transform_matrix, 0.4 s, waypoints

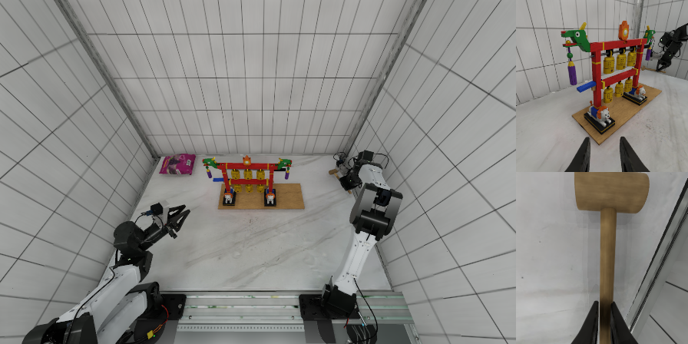R 497 -500 39, 37 -6 -93, 36 -91 20, 11. L 278 213 186, 74 -67 -4, -67 -74 1, 30. Camera -47 -62 794, 64 1 -77, 0 -100 -1
right matrix: 0.859 0.359 0.365 0.497 0.405 -0.913 -0.055 -0.500 0.313 0.195 -0.929 0.039; gripper: 0.011
left matrix: 0.038 -0.671 0.740 0.278 -0.021 -0.741 -0.671 0.213 0.999 0.009 -0.042 0.186; gripper: 0.030

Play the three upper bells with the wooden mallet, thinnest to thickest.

right matrix: 0.864 0.381 0.330 0.492 0.405 -0.914 -0.004 -0.498 0.300 0.137 -0.944 0.016; gripper: 0.000
left matrix: 0.040 -0.670 0.741 0.278 -0.021 -0.742 -0.670 0.213 0.999 0.011 -0.044 0.185
